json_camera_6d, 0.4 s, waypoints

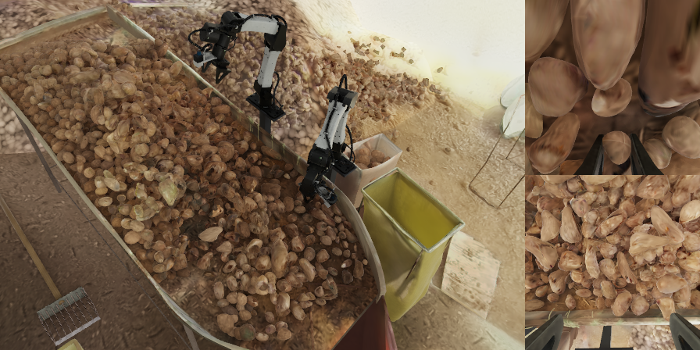R -220 -423 1883, -37 79 48, -64 -60 48, 94. L 192 99 1840, -11 68 73, -62 53 -58, 24. Camera 1516, 0 -63 -78
{"right": {"position": [-0.220, -0.423, 1.883], "rotation": [-0.668, 0.132, -0.732, -0.644, -0.597, 0.480], "gripper": 0.094}, "left": {"position": [0.192, 0.099, 1.840], "rotation": [0.781, 0.509, -0.361, -0.615, 0.529, -0.584], "gripper": 0.024}}

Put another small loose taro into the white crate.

{"right": {"position": [-0.220, -0.424, 1.883], "rotation": [-0.668, 0.132, -0.732, -0.644, -0.596, 0.480], "gripper": 0.094}, "left": {"position": [0.217, 0.027, 1.742], "rotation": [0.811, 0.473, -0.344, -0.576, 0.540, -0.614], "gripper": 0.000}}
